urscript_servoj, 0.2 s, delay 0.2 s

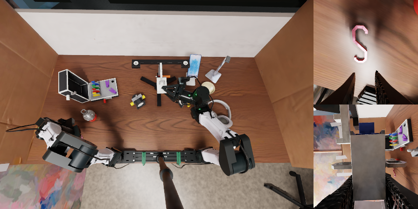R joints 15 84 40 44 -57 90, 331 -16 273, 33 95 0, 0 0 -100, 36. L joints 62 95 60 -56 -2 37, 116 494 64, -5 -1 -100, 43 -90 -1, 26. Camera 26 39 902, 33 -2 -94, 0 -100 2
servoj([0.2661, 1.4642, 0.7013, 0.7715, -0.9871, 1.5738]) # right
rq_move(153) # right
servoj([1.0749, 1.6628, 1.0440, -0.9801, -0.0309, 0.6476]) # left
rq_move(182) # left

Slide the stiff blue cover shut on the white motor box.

servoj([0.2661, 1.4684, 0.7025, 0.7715, -0.9918, 1.5720]) # right
rq_move(255) # right
servoj([1.0810, 1.6646, 1.0579, -0.9530, 0.0053, 0.6554]) # left
rq_move(185) # left
